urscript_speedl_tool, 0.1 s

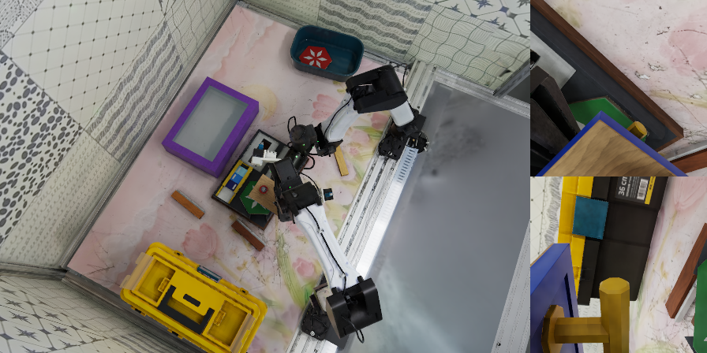R 19 1078 298, -55 12 -83, -12 97 22, 11. L 56 1035 262, -8 97 22, 15 23 -96, 37. Camera 1189, 0 95 31, 100 0 0

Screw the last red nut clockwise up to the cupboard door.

speedl(in_tool([0.000, -0.005, -0.001, 0.00, 0.00, 0.00]), a=5) # right
rq_move(255) # right
speedl(in_tool([-0.001, 0.004, -0.001, -0.01, 0.00, -1.95]), a=5) # left
rq_move(144) # left
